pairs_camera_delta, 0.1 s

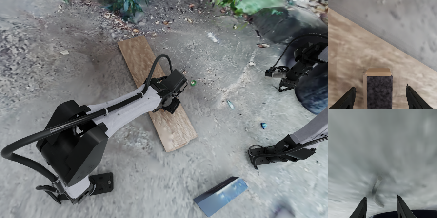R 664 -123 761, 16 46 87, 51 -80 32, 41. L 15 -33 639, 13 6 99, 82 56 -14, 70. Camera 632, 8 -35 -93

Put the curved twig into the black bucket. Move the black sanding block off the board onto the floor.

R: position x=-5 y=+12 z=+4 rotation rx=-1.4 ry=-0.4 rz=+0.5 grip=-6 | L: position x=-10 y=+12 z=+10 rotation rx=-1.3 ry=-1.5 rz=-0.1 grip=-6
